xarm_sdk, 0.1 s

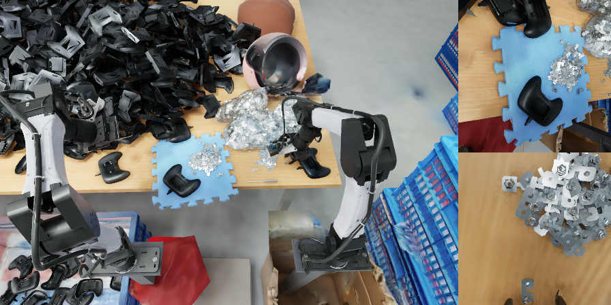R 341 -221 25, -2 21 -98, 96 28 4, 25. L 285 319 239, 40 -46 -79, 0 -86 50, 84. Camera -192 21 886, 55 -2 -84, -2 -100 1
right.set_servo_cartesian([341.4, -221.2, 24.9, 177.9, -12.0, 106.7])
right.set_gripper_position(236)
left.set_servo_cartesian([284.6, 319.4, 238.6, 147.6, -20.3, 12.7])
left.set_gripper_position(780)

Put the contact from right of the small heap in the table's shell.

right.set_servo_cartesian([338.4, -222.4, 17.7, 179.2, -12.1, 105.4])
right.set_gripper_position(231)
left.set_servo_cartesian([284.6, 319.4, 238.5, 147.7, -20.3, 12.7])
left.set_gripper_position(777)
